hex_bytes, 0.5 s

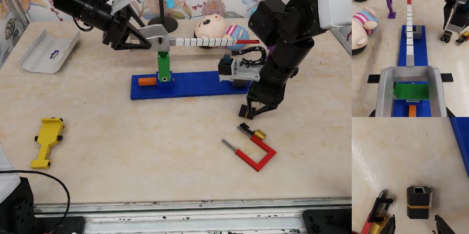R 186 430 391, -16 99 7, 37 -1 93, 46. L -76 321 506, 82 57 9, 11 -1 -99, 56. Camera 481, 0 77 63, 100 1 0

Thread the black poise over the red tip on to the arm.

8008008008008008008427EB7FF8118078087F28F5
